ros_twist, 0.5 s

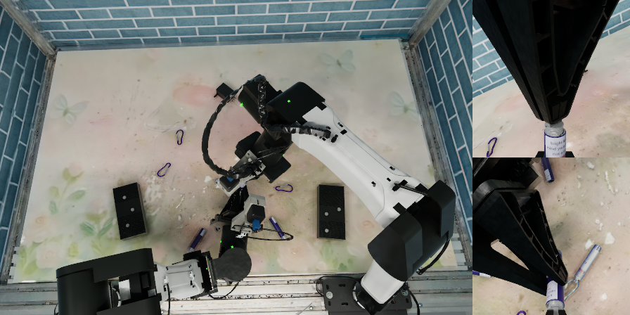R 250 -34 165, -25 38 -89, 76 65 6, 3. L 231 -17 128, 99 -15 -6, -16 -91 -38, 12. Camera 52 -13 828, 35 0 -94, -3 -100 -2

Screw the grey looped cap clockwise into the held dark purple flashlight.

right_twist: {linear: {x: -0.001, y: 0.001, z: -0.001}, angular: {x: 0.00, y: 0.00, z: 0.00}}
right_gripper: {position: 0.000}
left_twist: {linear: {x: 0.001, y: 0.001, z: -0.001}, angular: {x: 0.00, y: 0.00, z: 0.00}}
left_gripper: {position: 0.000}
